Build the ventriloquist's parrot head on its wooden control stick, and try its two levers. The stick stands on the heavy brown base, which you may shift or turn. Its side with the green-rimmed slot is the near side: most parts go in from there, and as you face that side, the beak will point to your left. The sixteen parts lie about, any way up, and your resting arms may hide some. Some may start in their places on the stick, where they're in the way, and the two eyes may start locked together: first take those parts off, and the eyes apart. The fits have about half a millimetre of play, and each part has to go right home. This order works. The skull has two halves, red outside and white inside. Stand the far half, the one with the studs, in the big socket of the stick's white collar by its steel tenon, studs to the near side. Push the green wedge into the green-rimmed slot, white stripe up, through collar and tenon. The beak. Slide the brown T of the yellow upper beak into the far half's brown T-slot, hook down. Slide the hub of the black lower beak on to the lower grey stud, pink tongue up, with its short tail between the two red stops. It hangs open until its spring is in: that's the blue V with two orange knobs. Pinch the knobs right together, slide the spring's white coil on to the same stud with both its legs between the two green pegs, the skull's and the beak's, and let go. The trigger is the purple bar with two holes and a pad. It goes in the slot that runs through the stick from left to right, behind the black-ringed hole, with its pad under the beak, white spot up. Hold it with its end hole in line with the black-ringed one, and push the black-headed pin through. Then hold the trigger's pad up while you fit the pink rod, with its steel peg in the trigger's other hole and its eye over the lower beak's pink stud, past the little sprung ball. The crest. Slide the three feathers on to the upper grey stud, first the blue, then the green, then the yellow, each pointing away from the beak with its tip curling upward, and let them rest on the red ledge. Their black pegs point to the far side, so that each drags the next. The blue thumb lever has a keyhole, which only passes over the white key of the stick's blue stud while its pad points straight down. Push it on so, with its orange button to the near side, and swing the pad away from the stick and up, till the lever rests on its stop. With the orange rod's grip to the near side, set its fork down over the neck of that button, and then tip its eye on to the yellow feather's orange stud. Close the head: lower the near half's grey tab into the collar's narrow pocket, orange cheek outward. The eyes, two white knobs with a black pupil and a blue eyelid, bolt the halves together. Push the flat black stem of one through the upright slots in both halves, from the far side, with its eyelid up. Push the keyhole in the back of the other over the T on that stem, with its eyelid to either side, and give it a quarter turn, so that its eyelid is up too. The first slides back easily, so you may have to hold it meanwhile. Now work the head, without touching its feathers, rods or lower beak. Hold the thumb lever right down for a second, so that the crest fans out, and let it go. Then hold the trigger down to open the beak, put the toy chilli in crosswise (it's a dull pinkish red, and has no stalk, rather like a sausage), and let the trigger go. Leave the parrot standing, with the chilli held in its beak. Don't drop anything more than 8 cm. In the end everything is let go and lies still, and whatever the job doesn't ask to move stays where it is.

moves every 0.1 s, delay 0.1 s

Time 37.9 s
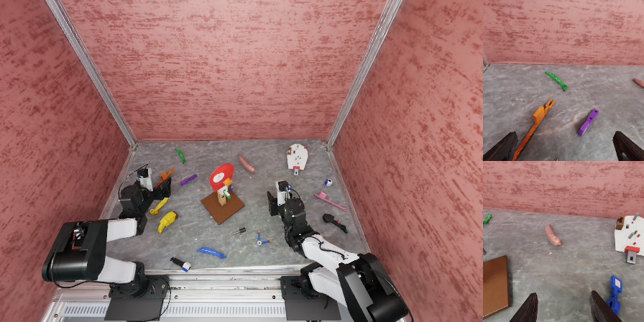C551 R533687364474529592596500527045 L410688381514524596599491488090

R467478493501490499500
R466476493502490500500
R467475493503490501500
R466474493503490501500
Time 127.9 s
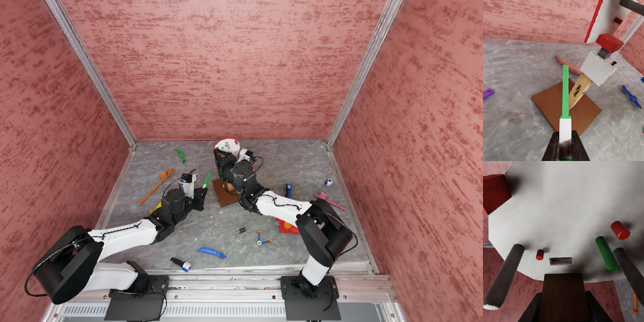C551 R474651384440500580500600500034 L462686366546535582588471463009

R500506500
R500504500
R500506500
R500506500
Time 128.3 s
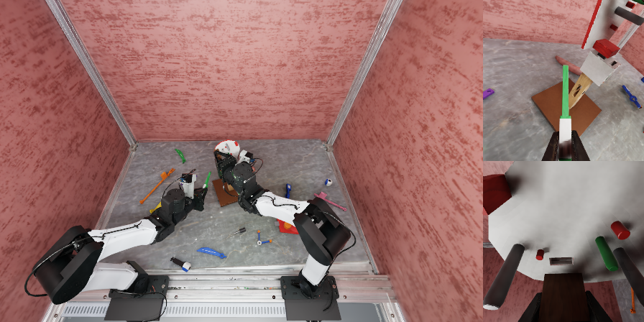C551 R474653384440500580500600500034 L462686366546535582588471463009

R500504499
R500504500
R500503500
R500503500
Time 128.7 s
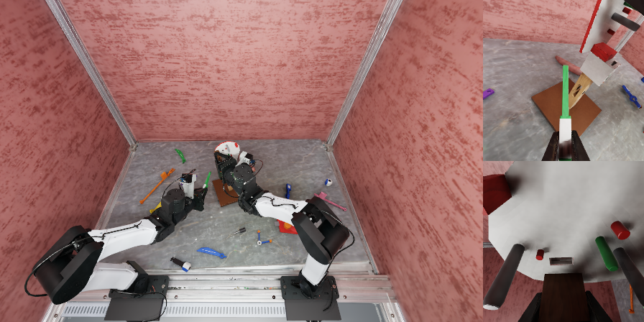C551 R474655383440499580499600500034 L462686366546535582588471463009

R500503500
R500503500
R500503500
R500503501
